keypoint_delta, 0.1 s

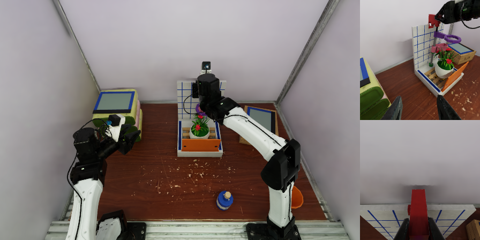R 96 526 642, 1 27 96, 100 -2 -1, 22. L -189 576 422, 59 21 78, 80 0 -60, 45. Camera 883, -1 78 63, 100 1 0

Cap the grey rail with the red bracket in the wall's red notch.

R501499497511492502486494502 L500500500504501497496501503
